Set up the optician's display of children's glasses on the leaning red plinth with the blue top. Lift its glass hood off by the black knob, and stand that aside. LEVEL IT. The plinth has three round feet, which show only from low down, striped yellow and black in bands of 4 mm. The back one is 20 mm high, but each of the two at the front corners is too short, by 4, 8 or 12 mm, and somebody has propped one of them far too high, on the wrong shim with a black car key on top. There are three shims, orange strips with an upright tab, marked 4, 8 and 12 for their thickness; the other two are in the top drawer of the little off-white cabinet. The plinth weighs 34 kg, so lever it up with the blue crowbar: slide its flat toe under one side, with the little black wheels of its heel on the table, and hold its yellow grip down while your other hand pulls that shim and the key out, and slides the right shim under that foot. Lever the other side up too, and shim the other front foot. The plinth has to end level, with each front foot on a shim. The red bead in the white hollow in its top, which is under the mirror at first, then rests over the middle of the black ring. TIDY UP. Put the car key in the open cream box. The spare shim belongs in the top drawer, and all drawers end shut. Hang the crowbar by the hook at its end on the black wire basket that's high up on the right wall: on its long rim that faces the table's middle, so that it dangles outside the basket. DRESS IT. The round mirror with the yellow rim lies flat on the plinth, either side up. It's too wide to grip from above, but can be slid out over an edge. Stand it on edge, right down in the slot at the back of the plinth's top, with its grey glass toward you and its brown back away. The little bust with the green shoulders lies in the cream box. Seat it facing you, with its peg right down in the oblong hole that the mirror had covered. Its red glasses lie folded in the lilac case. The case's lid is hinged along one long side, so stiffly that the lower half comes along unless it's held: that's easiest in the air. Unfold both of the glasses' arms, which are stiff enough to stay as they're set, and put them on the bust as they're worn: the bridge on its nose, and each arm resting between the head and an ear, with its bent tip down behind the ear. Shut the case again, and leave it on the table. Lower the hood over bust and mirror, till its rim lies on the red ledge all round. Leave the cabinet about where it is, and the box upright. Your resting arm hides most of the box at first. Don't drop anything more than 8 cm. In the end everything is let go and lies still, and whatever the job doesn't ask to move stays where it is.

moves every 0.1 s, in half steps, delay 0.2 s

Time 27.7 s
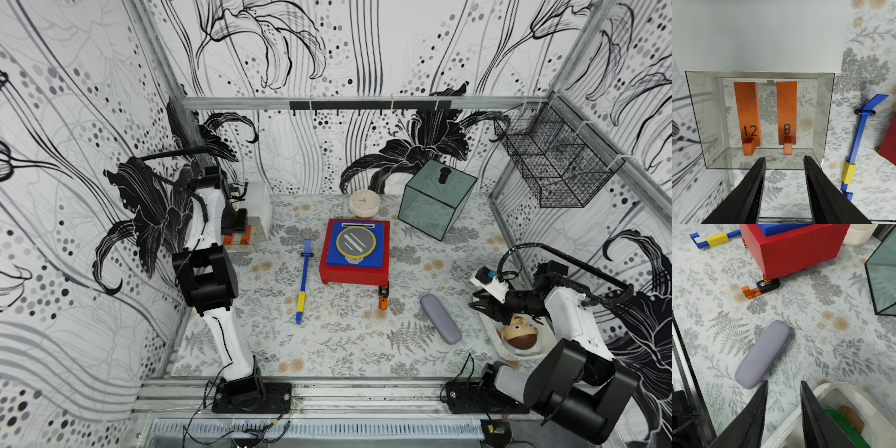C551 R598694340445574538557500582036 L425685393501598519600498505037

L505508493496496499500
L504508491496496499500
L504508491496496499500
L505508493496496499500
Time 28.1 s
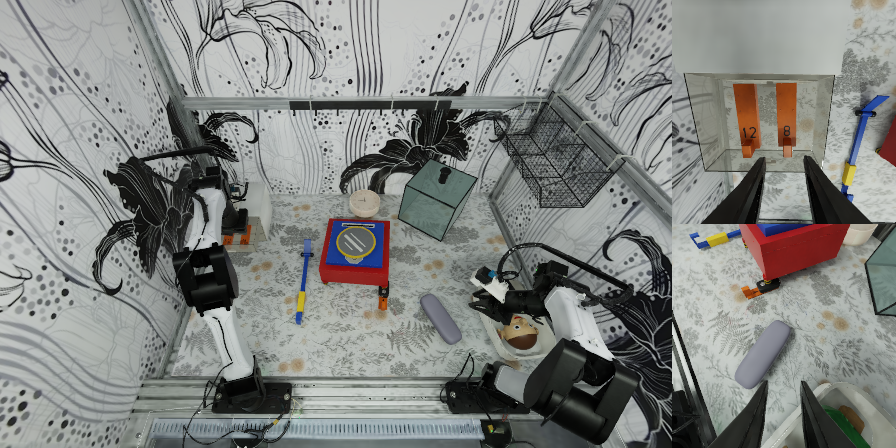C551 R598694340445574538557500582036 L425686394501598520600498505037

L503504495
L503500495
L501500496
hold
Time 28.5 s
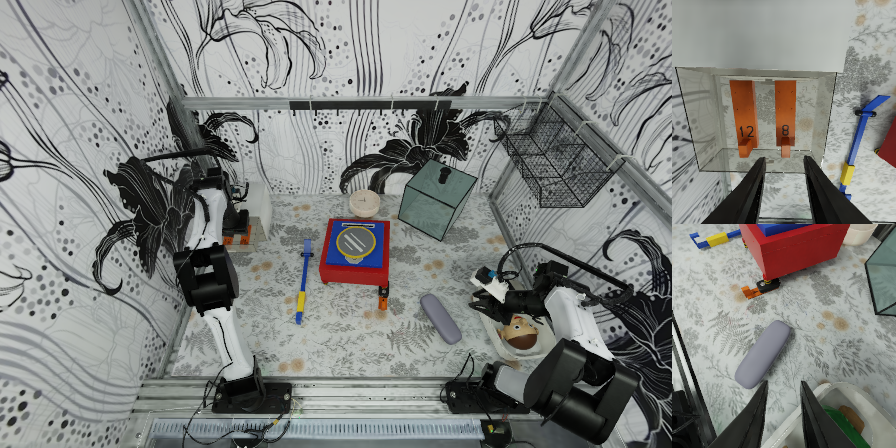C551 R598694340445574538557500582036 L425687393501598518600498507037

hold
hold
L500516498492502500500
L500536500486502501500
L501552504482502500500
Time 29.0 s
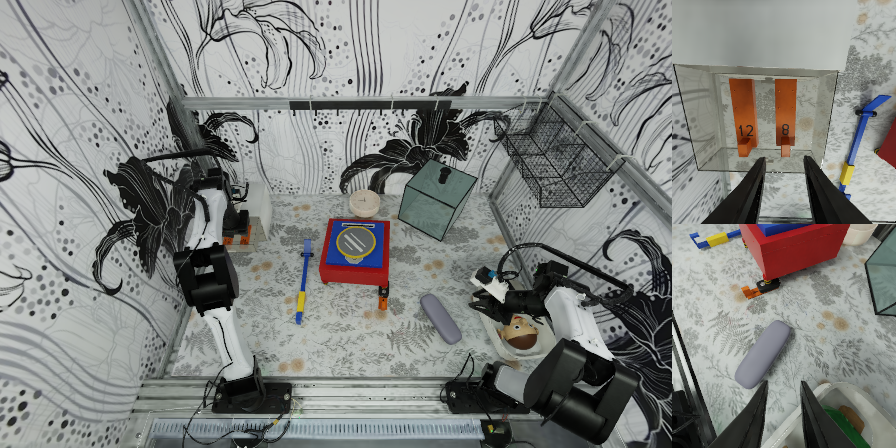C551 R598694340445574538557500582036 L425687393501598518600498508037

L502562508480502500500
L499542506485502499500
L497518505492502502500
L497500505
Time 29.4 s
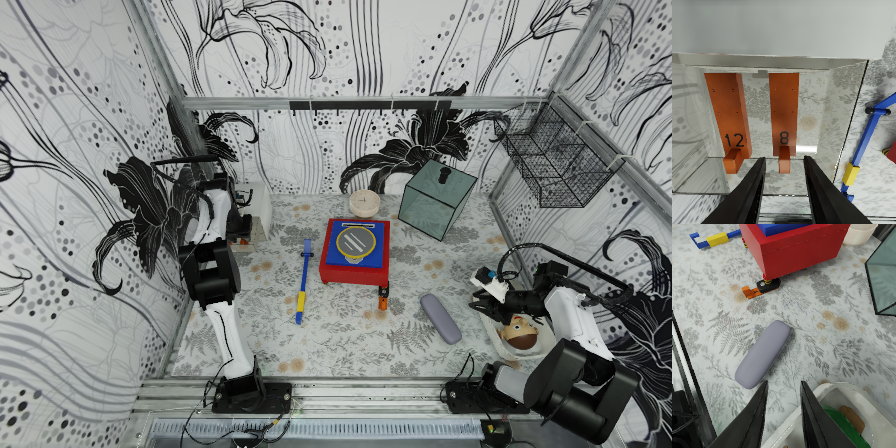C551 R598694340445574538557500582036 L426695393502600509600498507037

L497494507
L499498506
L499500504
L499502504500500500463
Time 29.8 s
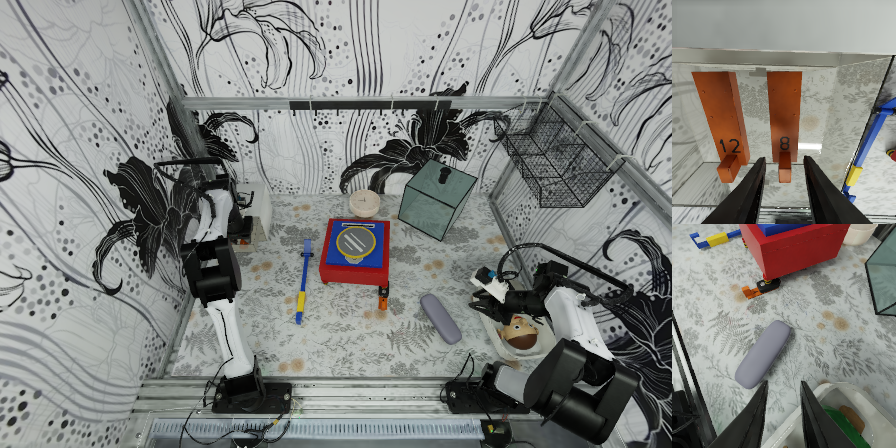C551 R598694340445574538557500582036 L426696393501600506600498507037

L498504502500500498463
L498504502500500498485
L500504500500500498490
L500504500500500498490
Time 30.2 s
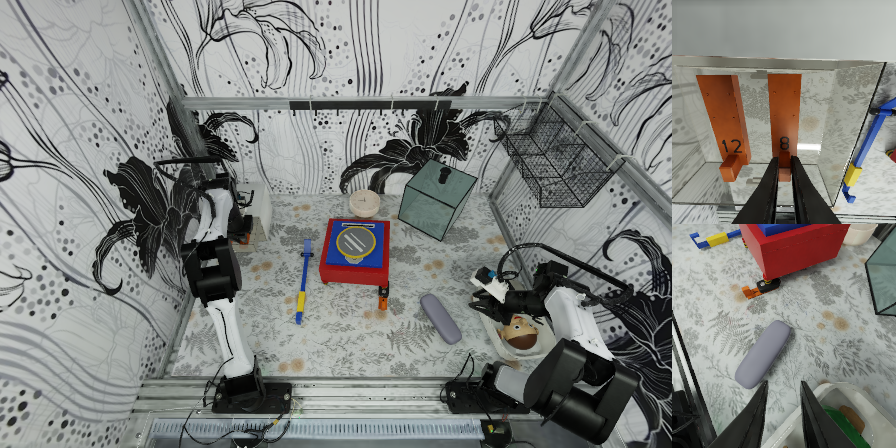C551 R598694340445574538557500582036 L426696393501600507600499507011

L500504500500500498490
L499490494
L500476490
L500476490
L503478493
L501484496
